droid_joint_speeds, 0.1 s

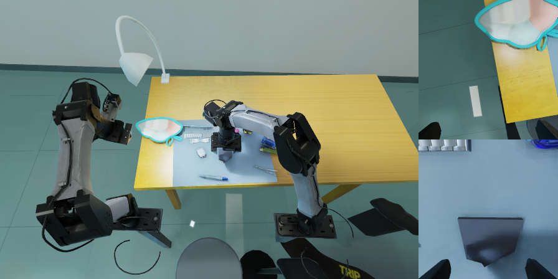R joints 46 122 94 -63 0 45, 275 -24 39, -3 -2 -100, 1 -100 2, 69. L joints 15 66 68 -71 7 22, 238 358 207, 36 -1 -93, -13 -99 -4, 92. Camera -160 31 873, 50 1 -86, 4 -100 1

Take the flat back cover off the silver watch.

[-0.01, -0.06, 0.06, -0.17, 0.00, -0.01, 0.24, -0.01, -0.12, -0.55, 0.30, 0.00, 0.30, 0.00]
